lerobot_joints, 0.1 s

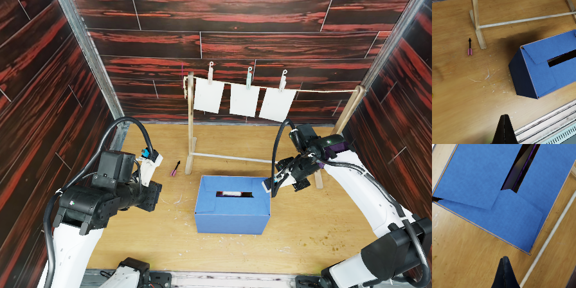R joints 23 89 89 -77 -20 -96, 272 -143 220, 5 39 -92, 87 43 23, 0. L joints -13 54 79 -78 11 2, 197 227 308, 53 -32 -79, -36 -92 13, 0. Camera -101 53 893, 63 2 -78, 3 -100 0
{"right_j1.pos": 22.8, "right_j2.pos": 89.4, "right_j3.pos": 88.8, "right_j4.pos": -77.3, "right_j5.pos": -20.0, "right_j6.pos": -96.0, "right_grip.pos": 0, "left_j1.pos": -12.6, "left_j2.pos": 54.4, "left_j3.pos": 79.2, "left_j4.pos": -77.9, "left_j5.pos": 11.1, "left_j6.pos": 1.7, "left_grip.pos": 0}

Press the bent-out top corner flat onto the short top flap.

{"right_j1.pos": 18.6, "right_j2.pos": 95.0, "right_j3.pos": 88.4, "right_j4.pos": -74.9, "right_j5.pos": -23.1, "right_j6.pos": -103.4, "right_grip.pos": 0, "left_j1.pos": -14.3, "left_j2.pos": 58.6, "left_j3.pos": 75.3, "left_j4.pos": -78.3, "left_j5.pos": 16.1, "left_j6.pos": 4.2, "left_grip.pos": 0}
